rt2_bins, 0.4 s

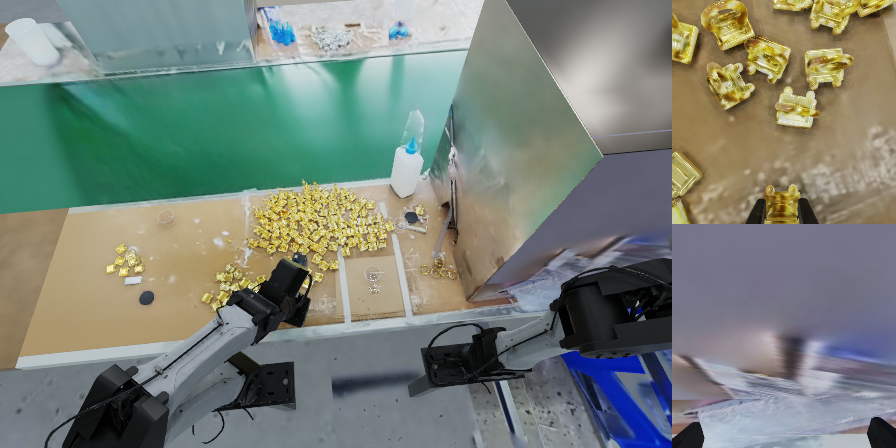R 105 -531 224, 84 -2 -55, 0 -100 3, 95. L 172 136 25, 35 -16 -92, -42 -91 0, 20. Camera -93 47 840, 50 -3 -87, -10 -100 -2

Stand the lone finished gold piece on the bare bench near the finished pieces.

0 128 128 128 128 128 128 0 128 128 128 128 128 128 219
